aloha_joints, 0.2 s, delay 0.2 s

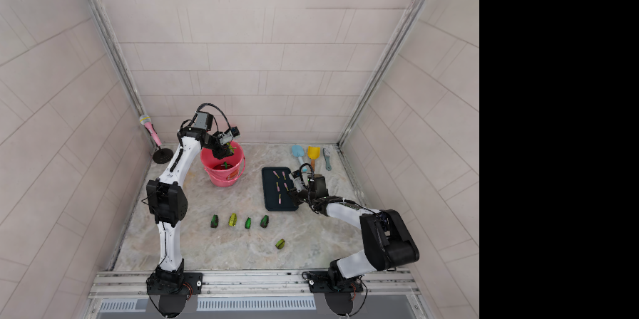R joints 11 87 38 4 -17 -7, 362 -187 69, 61 41 -68, -47 88 11, 22. L joints -13 119 122 -57 30 53, 490 103 242, 38 -60 -70, 92 32 23, 60. Camera -127 66 892, 65 -1 -76, -1 -100 0
[-0.220, 2.081, 2.134, -0.991, 0.520, 0.919, 0.65, 0.193, 1.516, 0.664, 0.071, -0.303, -0.128, 0.23]

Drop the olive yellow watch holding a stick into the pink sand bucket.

[-0.190, 2.128, 2.108, -0.909, 0.557, 0.931, 0.53, 0.239, 1.556, 0.622, 0.227, 0.011, 0.031, 0.24]
